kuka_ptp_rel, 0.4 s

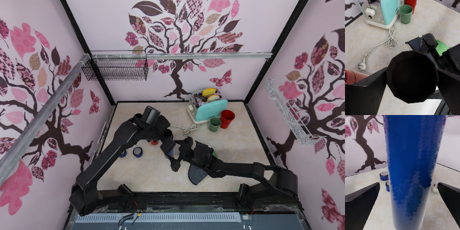R joints 60 84 34 39 2 1, 222 66 192, 52 83 -18, 85 -53 -1, 86. L joints -37 74 85 -62 10 12, 240 84 293, 38 -51 -77, -80 -61 1, 59. Camera -113 51 881, 63 0 -77, -1 -100 -1

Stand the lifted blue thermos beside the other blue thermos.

R: PTP_REL {A1 0.07, A2 -2.31, A3 -0.59, A4 -1.72, A5 0.08, A6 0.02}
L: GRIP(43.7)
